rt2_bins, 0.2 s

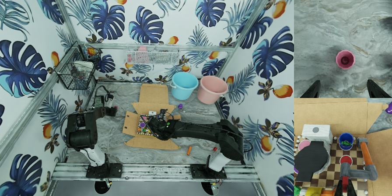R 259 -28 110, 66 -4 -75, -8 -100 -2, 8. L 404 330 67, 61 -17 -77, -26 -96 0, 70. Camera -135 84 854, 64 -2 -76, 0 -100 3

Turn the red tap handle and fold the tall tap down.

0 125 128 118 129 128 129 246 128 128 128 128 128 128 61
